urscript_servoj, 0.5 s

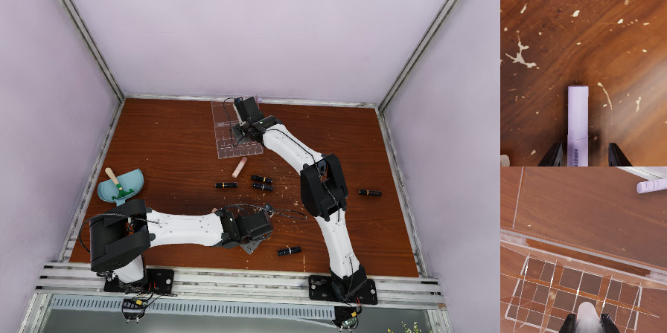R joints 36 132 115 -33 5 6, 511 20 99, 57 28 -77, 44 -90 0, 19. L joints -70 100 55 -26 -10 -25, 152 -27 25, 29 -26 -92, -68 -73 -1, 37. Camera -107 -17 898, 51 0 -86, 4 -100 2
servoj([0.6283, 2.3029, 2.0086, -0.5730, 0.0890, 0.1059]) # right
rq_move(203) # right
servoj([-1.2278, 1.7376, 0.9675, -0.4500, -0.1831, -0.4377]) # left
rq_move(150) # left

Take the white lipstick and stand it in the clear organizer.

servoj([0.6241, 2.3125, 1.9580, -0.5055, 0.0731, 0.1056]) # right
rq_move(214) # right
servoj([-1.2101, 1.7662, 0.9391, -0.3894, -0.1738, -0.4177]) # left
rq_move(149) # left
